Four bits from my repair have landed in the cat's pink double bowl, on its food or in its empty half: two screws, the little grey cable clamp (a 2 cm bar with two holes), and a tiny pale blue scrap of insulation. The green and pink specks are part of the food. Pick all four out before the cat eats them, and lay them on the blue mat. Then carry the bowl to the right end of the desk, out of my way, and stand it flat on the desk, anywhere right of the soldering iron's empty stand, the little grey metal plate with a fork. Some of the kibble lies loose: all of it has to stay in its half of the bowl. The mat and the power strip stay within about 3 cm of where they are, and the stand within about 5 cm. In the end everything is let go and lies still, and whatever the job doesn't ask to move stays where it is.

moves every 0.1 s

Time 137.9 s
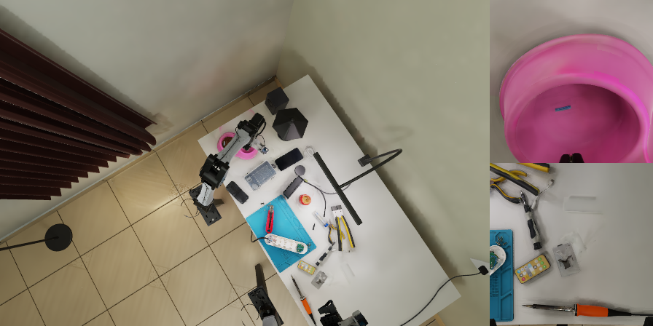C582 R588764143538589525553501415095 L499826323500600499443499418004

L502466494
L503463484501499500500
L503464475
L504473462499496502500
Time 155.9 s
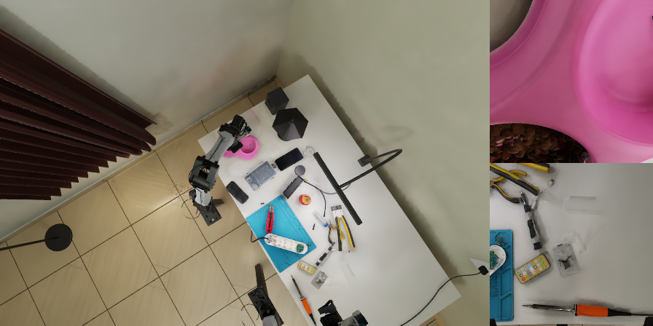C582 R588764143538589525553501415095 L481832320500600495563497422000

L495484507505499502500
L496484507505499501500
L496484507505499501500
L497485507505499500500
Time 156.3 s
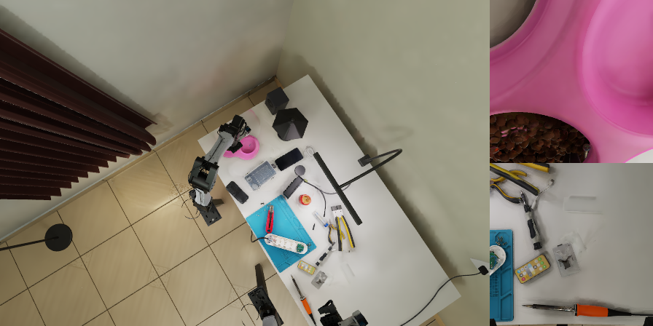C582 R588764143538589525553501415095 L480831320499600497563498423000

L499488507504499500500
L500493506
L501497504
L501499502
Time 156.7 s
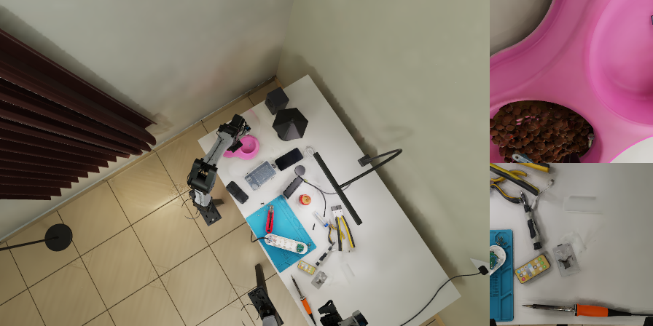C582 R588764143538589525553501415095 L480828321499600500564501423000

hold
hold
L502501501499494498500
L503502501498488497500
L504503501497482496500
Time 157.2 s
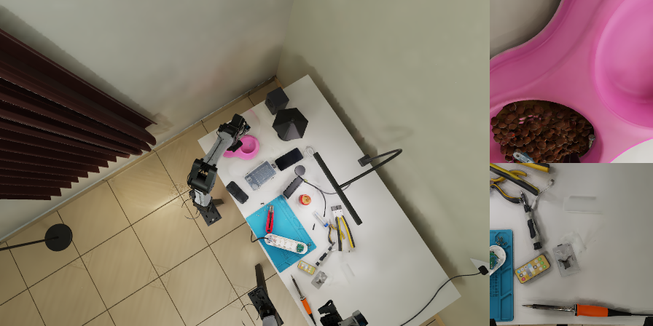C582 R588764143538589525553501415095 L480828321499600500568501427000

L505505500496478495500
L506507500495475494500
L506508499494474494500
L506509499494475494500
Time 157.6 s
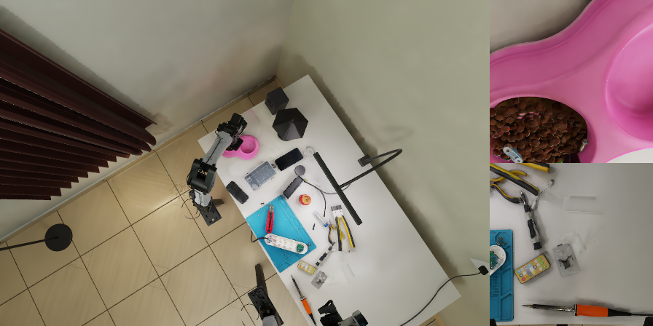C582 R588764143538589525553501415095 L482827322504600499583496444000

L506510500494477494500
L506514500495483495500
L506517500496488496500
L504517499496493497500
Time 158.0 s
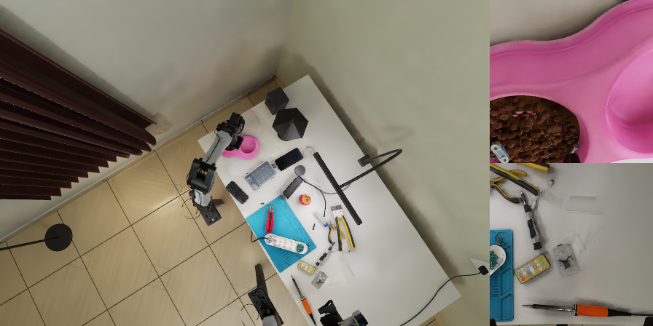C582 R588764143538589525553501415095 L483827322508600498590492458000

L503519497496496498500
L502521495496498499500
L501521494495499500500
L502520493495499500500
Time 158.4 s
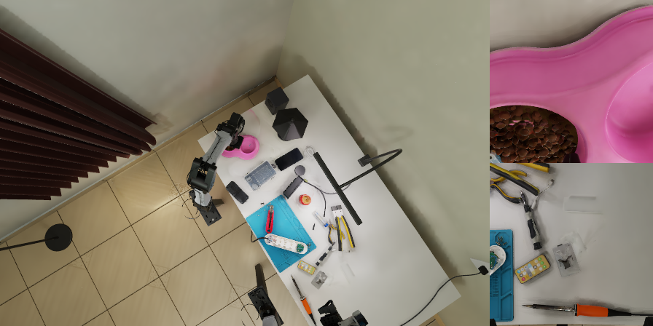C582 R588764143538589525553501415095 L483829323509600498591491460000

L504519492495500500500
L504517493496500500500
L502516493496500500500
L502516492496500500500
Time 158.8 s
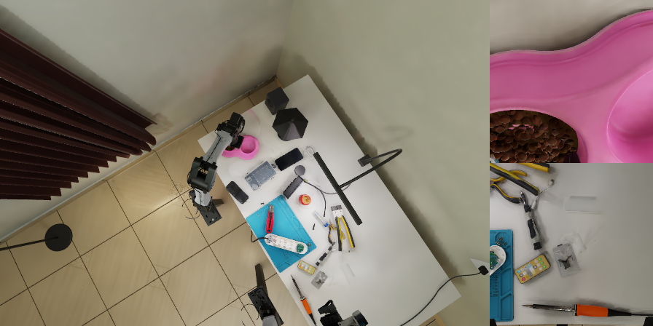C582 R588764143538589525553501415095 L484829323509600499592491461000

L502516491495501500500
L502516492495501500500
L502515492495501500500
L501513493496501500500
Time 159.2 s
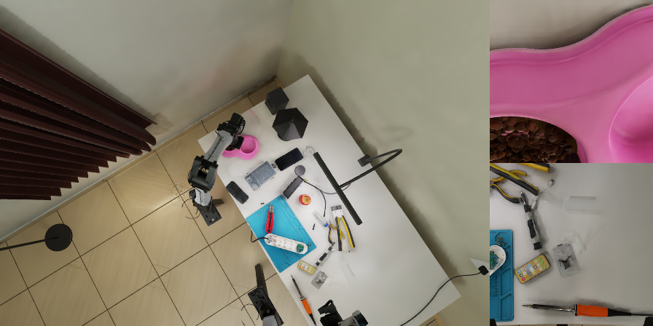C582 R588764143538589525553501415095 L484832322509600496592490461000

L501508495
L501503498
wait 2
L500500499500504500500
L499500498500507500500
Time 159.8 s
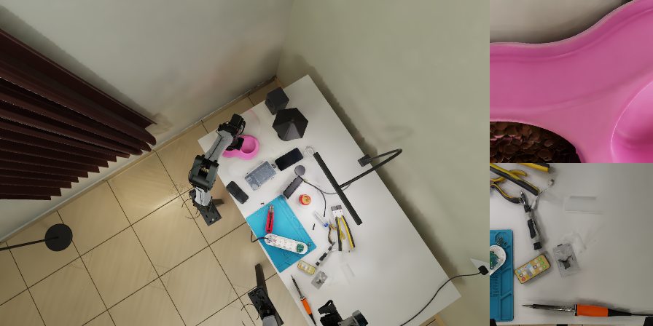C582 R588764143538589525553501415095 L484833321509599494591490461000

L497500498500511500500
L496500498500514500500
L494500498500517500500
L493500498500520500500
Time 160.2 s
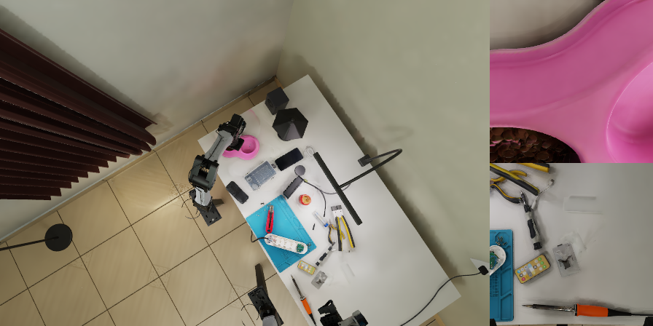C582 R588764143538589525553501415095 L484833321509599494587490451000

L491500499500521500500
L491500499499522500500
L489500499499522501500
L488500499498521501500
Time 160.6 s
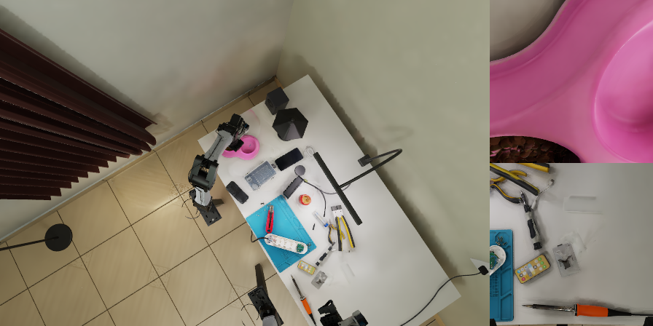C582 R588764143538589525553501415095 L483833321509599494573489433000

L488500499498518502500
L487500500498516502500
L488499500498511503500
L488499500498506503500
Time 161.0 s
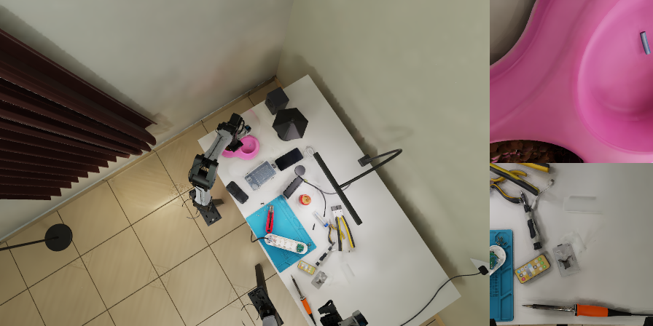C582 R588764143538589525553501415095 L483833320509599492562488423000

L489495500498503503500
L489490501499501503500
L489488499501498505500
L490486500503495506500
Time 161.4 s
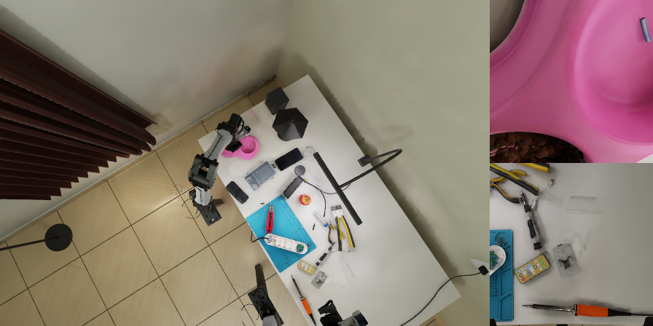C582 R588764143538589525553501415095 L482833319507599491562488422000

L491485499506491507500
L491484498508489508500
L493484497508489507500
L494485499509490506500
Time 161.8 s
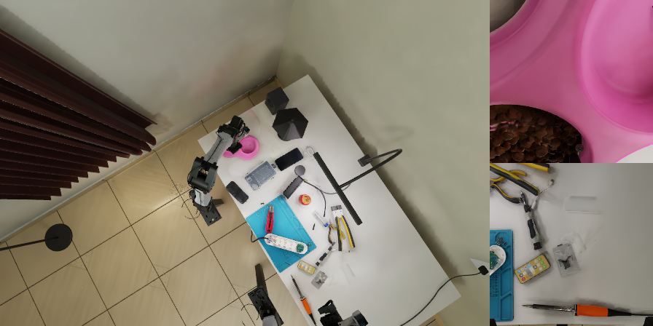C582 R588764143538589525553501415095 L481831318502600494568495427000

L494488502507492504500
L494489503506494503500
L495490505505496502500
L496490505504498502500
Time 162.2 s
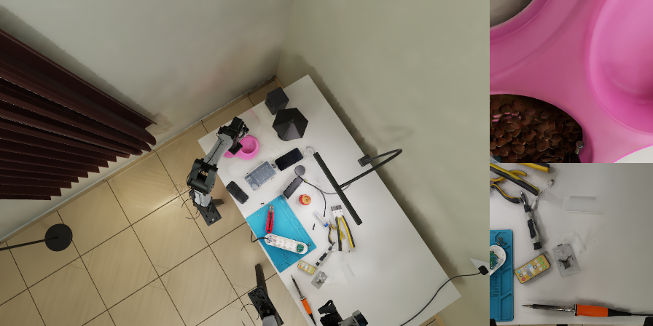C582 R588764143538589525553501415095 L480831317500600497571498430000

L496489504504498502500
L496489503504499501500
L497490503503499501500
L498492502
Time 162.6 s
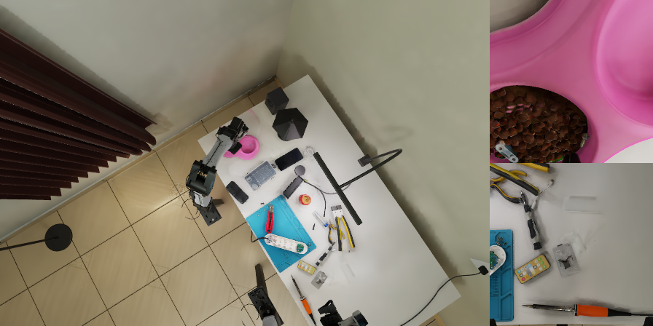C582 R588764143538589525553501415095 L479829318499600500572500431000

L498497500
hold
hold
hold
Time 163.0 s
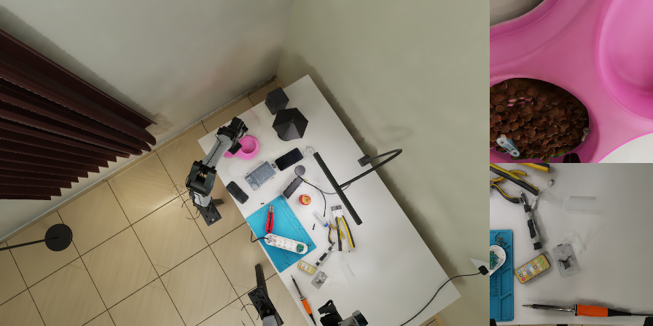C582 R588764143538589525553501415095 L479829318498600499572501431000

L501499502
L501499502
L501500502
hold
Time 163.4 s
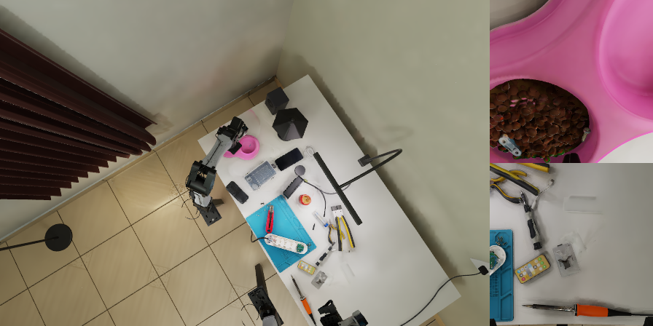C582 R588764143538589525553501415095 L479828318499600500572501431000

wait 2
L500501501499493500518
L501501500498486500518
L501502500497480500510
L500504499495476500500
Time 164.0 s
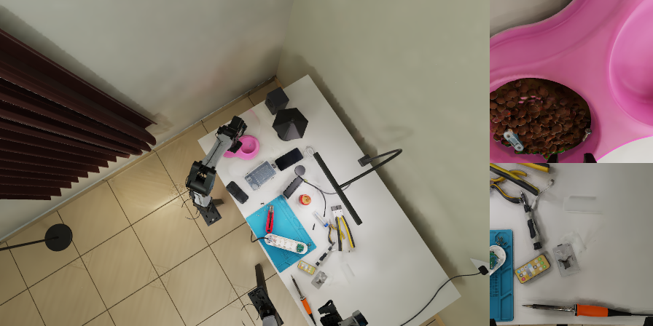C582 R588764143538589525553501415095 L479827319499600501578501438018

L499506497494473501500
L500507496492472500500
L500507496492470500500
L499507496492470500500
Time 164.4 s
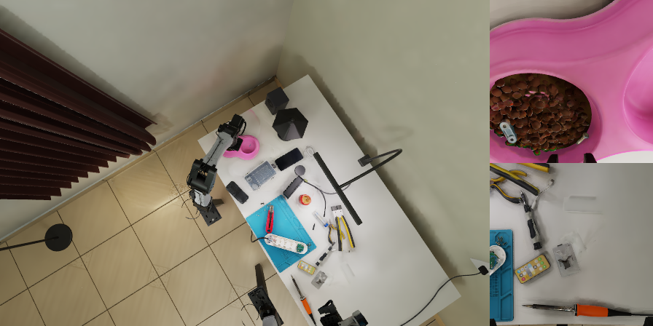C582 R588764143538589525553501415095 L480827320499600497593500462018

L499507496492470500500
L499507495492470500500
L499507495492470500500
L499507496492469500500
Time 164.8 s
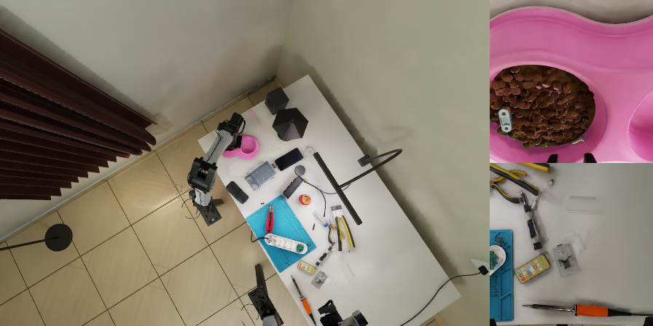C582 R588764143538589525553501415095 L480827320501600493599498486018

L499507496492469501500
L499507496492469501500
L499507495492470501500
L499507495492470500500
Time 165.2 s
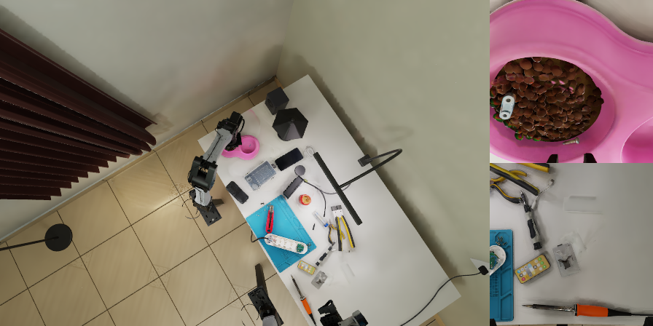C582 R588764143538589525553501415095 L481827320504599490598498518018

L499507496491470500500
L499507496491470500500
L499507496492472501500
L499507495492475501500
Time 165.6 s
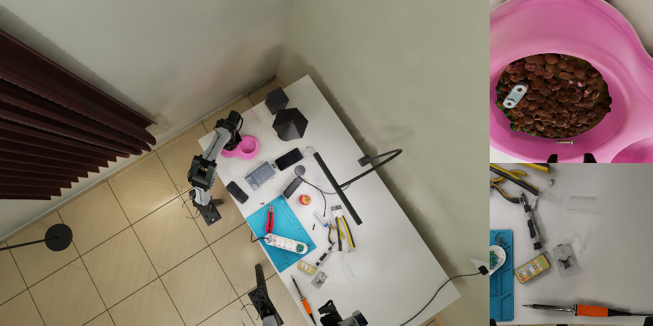C582 R588764143538589525553501415095 L481827321507599487590499544018

L499510494493482501500
L499513494494489500500
L499514494495493500500
L498514494495496501500
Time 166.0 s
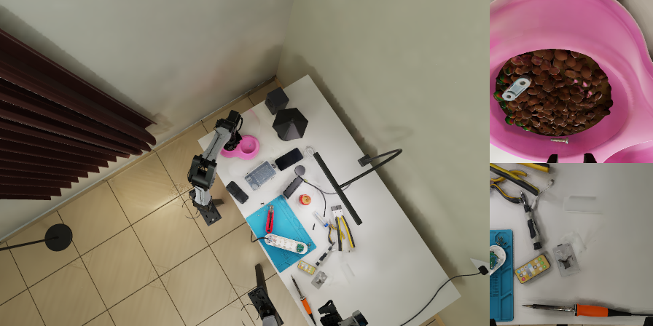C582 R588764143538589525553501415095 L482828321509599487585499553018

L497514493495497501500
L496513492495498501500
L496512492495499501500
L496512492495499501500
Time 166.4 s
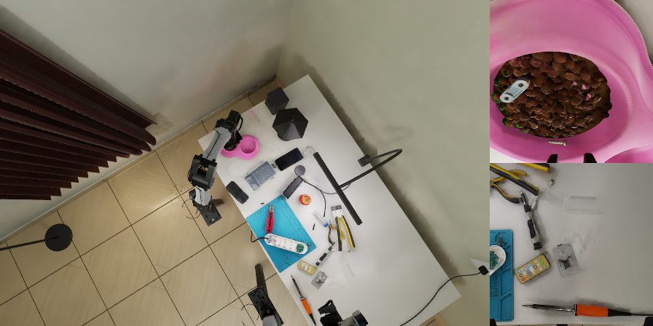C582 R588764143538589525553501415095 L482828321509599487584499554018

L496512492495499501500
L496511493496499501500
L497507496
L499502499
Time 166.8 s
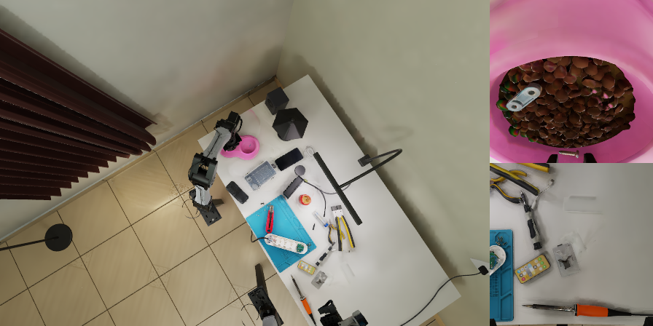C582 R588764143538589525553501415095 L481831319508598483584502555018

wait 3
L500500499
L500500498502500501500
L500500498
L501500498
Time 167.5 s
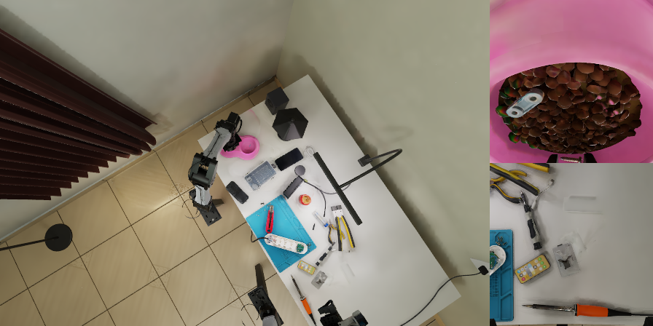C582 R588764143538589525553501415095 L480832319508598483583503555018

L501498500
L501499500
L501500500
L501501500
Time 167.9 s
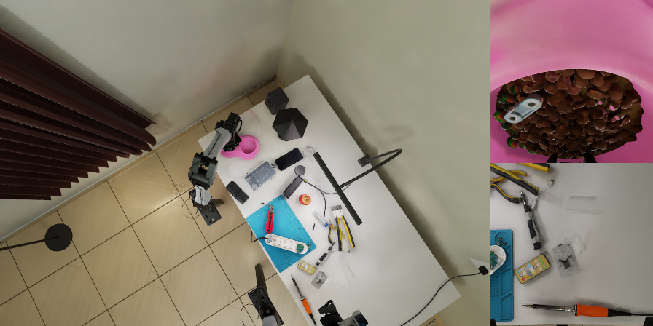C582 R588764143538589525553501415095 L480833319509598483583502556018

L501502500
L501503499
L501502500
L501502499
L501502500
L501502500
L501502500
L501502499
L501502500
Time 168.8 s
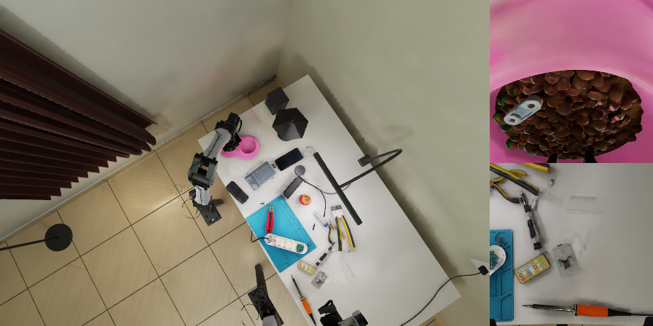C582 R588764143538589525553501415095 L480833319509598484583502556018

L501502500
L501502499
L500502499
L500502499
L500502499
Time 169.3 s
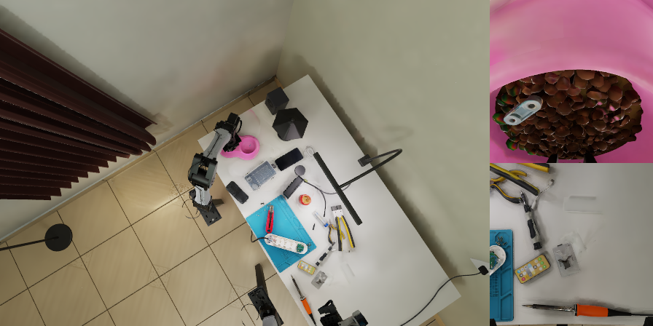C582 R588764143538589525553501415095 L480833319509598485583501556018

L500502499
L500502499
L500502498
L500502498
L500502498
L500502498
L500502498
L500502499
L500502498
L500502498
L500502499
L500502499
L500502499
L500502499
L500502499
L500502499
L500502499
L500502499
L500502499
L500502498499501501495
L501501498499501501495
hold
L499501498
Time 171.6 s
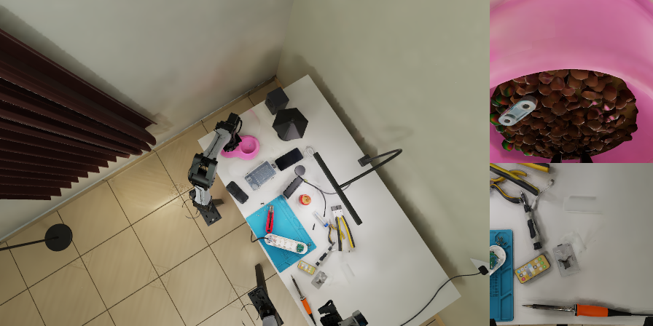C582 R588764143538589525553501415095 L481833319509598485583501556013

L499501498
L499501498
L499501498
L499501498
L499501498
L499501498
L499501498
L499501498
L499501498
L499501498
L499501498
L501501499499501501492
L502501500499501501493
hold
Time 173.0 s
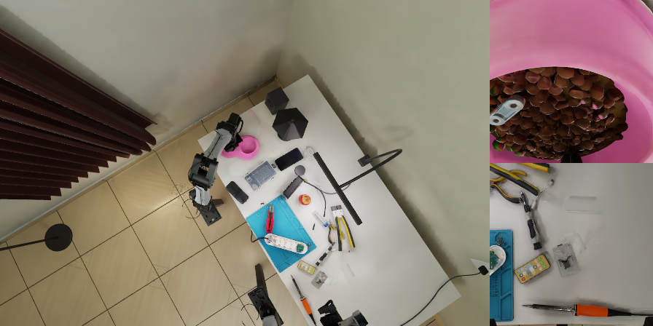C582 R588764143538589525553501415095 L482833320509599487584500555002

L498501498
L498501498
L498501498
L498501499
L497501500
L496501501
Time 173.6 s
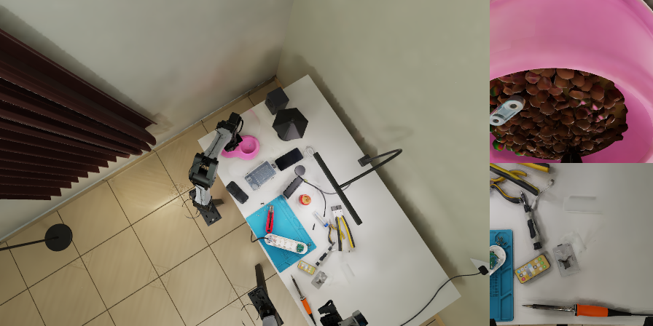C582 R588764143538589525553501415095 L482833320509599485584501555002

L495500502
L494500504
L494500505
L495500504
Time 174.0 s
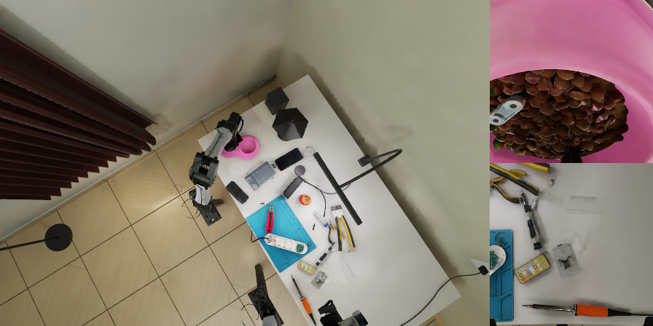C582 R588764143538589525553501415095 L482833320508598484584502555002

L495500504
L495500505
L495500505
L495500505
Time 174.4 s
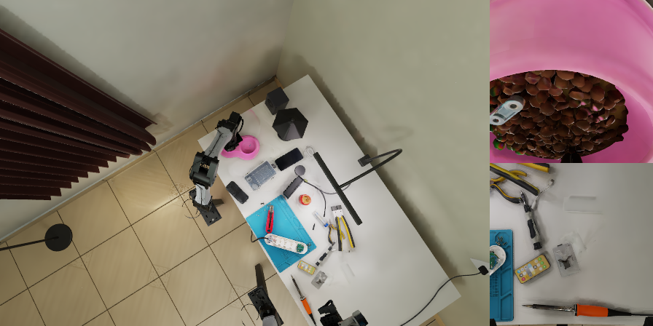C582 R588764143538589525553501415095 L482833320508598483584502555002

L495500504
L495501504
L496500504
L497501503
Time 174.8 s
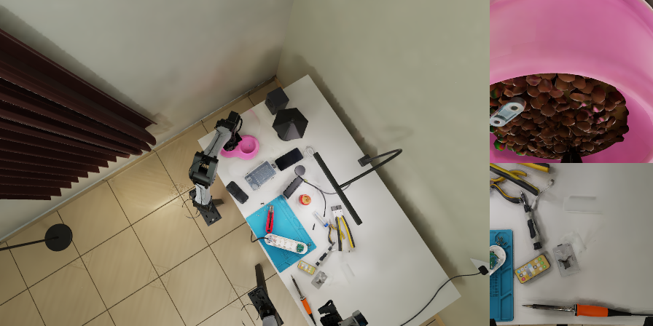C582 R588764143538589525553501415095 L481833320509598483584502555002

L498501503
L498501503
L498500503
L498500503
L499500502
L499500502
L499500502
L499500502
L499500502
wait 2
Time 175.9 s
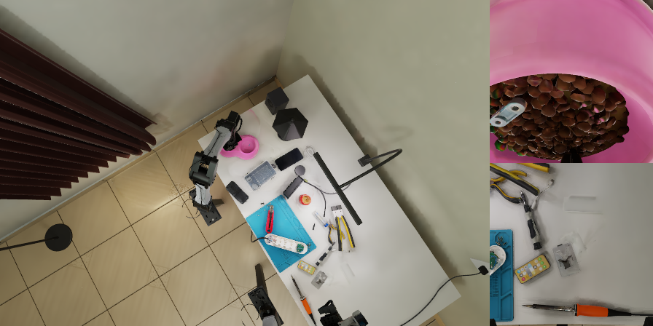C582 R588764143538589525553501415095 L481833320508598483584502555002

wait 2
L499500502
L498500503
L498500504
L498500504
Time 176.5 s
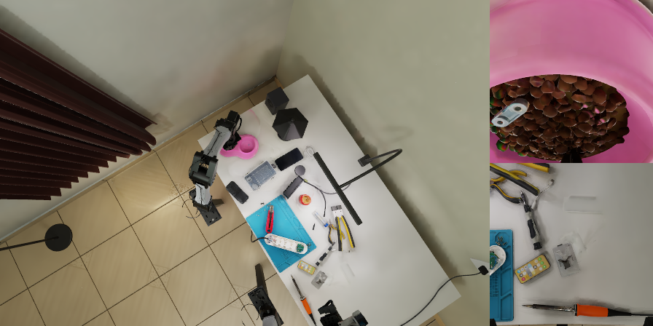C582 R588764143538589525553501415095 L480833321508598484584502555002

L499500504
L499500503
L501500502
hold
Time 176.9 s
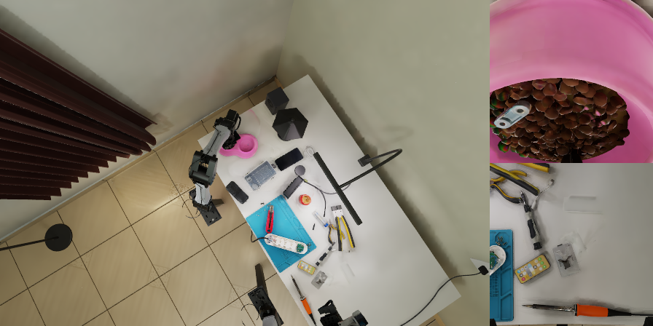C582 R588764143538589525553501415095 L479833323507599485583503555002

L503500500
L503500500
L503500500
L503500499
L503500499
L503500499
L503500499
L503500499
L503500499
L502500499
L502500499
L501498500
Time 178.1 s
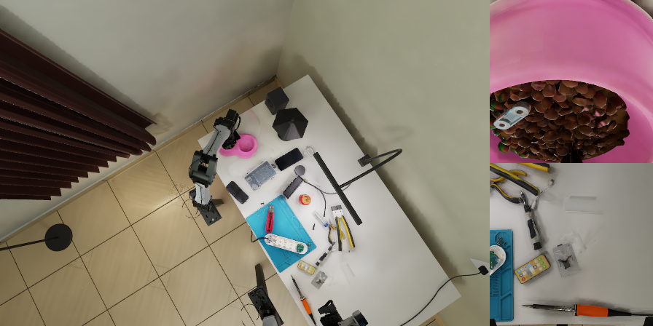C582 R588764143538589525553501415095 L479833323507598484584503555002

L500497500
L500494501
L500492502
L500489503
